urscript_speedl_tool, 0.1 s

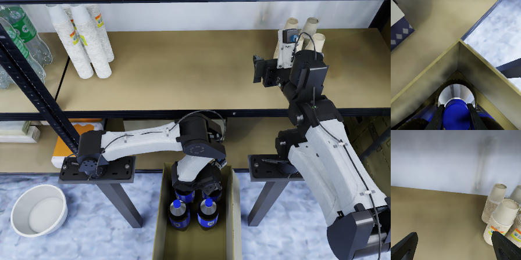R 203 532 581, -18 20 96, 98 0 19, 92. L 56 1029 432, 45 79 41, 67 0 -74, 28. Camera 1331, -1 84 54, 100 1 0

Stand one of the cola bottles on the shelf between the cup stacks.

speedl(in_tool([0.000, 0.000, 0.000, 0.00, 0.00, 0.00]), a=5) # right
rq_move(0) # right
speedl(in_tool([0.109, 0.012, -0.097, -0.03, 0.13, -0.05]), a=5) # left
rq_move(255) # left
